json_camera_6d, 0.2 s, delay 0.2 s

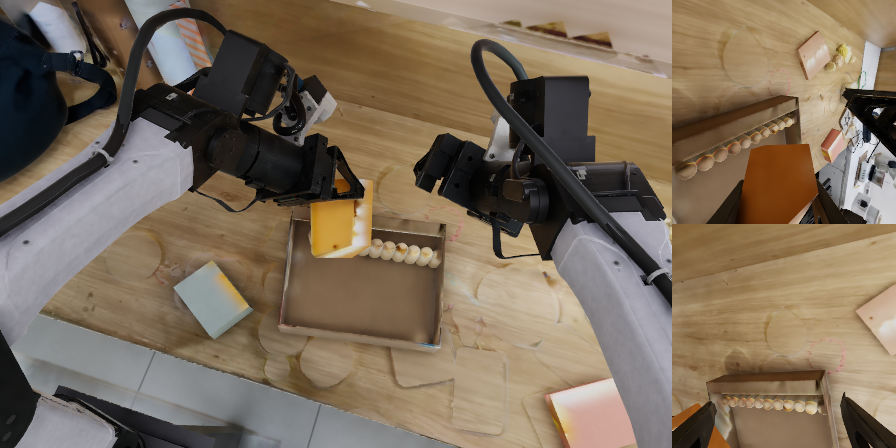R 143 -49 618, -24 -13 96, 88 40 27, 90. L 7 -38 611, 71 25 66, 69 -8 -72, 43. Camera 704, 0 -38 -93
{"right": {"position": [0.143, -0.049, 0.618], "rotation": [0.416, -0.909, -0.014, 0.876, 0.397, 0.275], "gripper": 0.090}, "left": {"position": [0.007, -0.038, 0.611], "rotation": [0.129, -0.965, 0.230, 0.690, -0.079, -0.720], "gripper": 0.043}}

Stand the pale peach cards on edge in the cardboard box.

{"right": {"position": [0.199, -0.050, 0.663], "rotation": [0.701, -0.713, 0.016, 0.713, 0.701, 0.012], "gripper": 0.090}, "left": {"position": [0.003, -0.012, 0.621], "rotation": [0.151, -0.942, 0.300, 0.867, -0.019, -0.498], "gripper": 0.000}}
